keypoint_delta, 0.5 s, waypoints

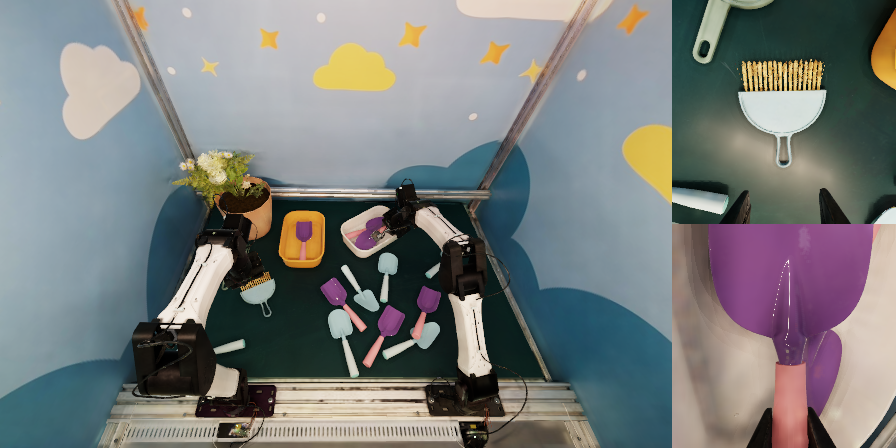R 224 813 687, -29 87 41, -56 -50 66, 22. L -233 724 402, 0 98 19, 87 -10 48, 43. Camera 872, 2 76 65, 100 -3 0

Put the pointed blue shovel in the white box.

R501500500506506492492494509 L500500500504499502496500498
